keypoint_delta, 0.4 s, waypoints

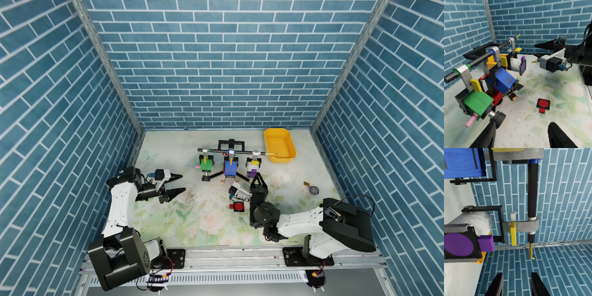R 154 666 389, 12 -4 99, 1 -100 -4, 28. L -154 635 345, 93 16 34, 33 7 -94, 54. Camera 877, 1 77 64, 100 -1 0

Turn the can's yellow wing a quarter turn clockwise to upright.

R498503511490493502487502501 L500499497503485495499495504
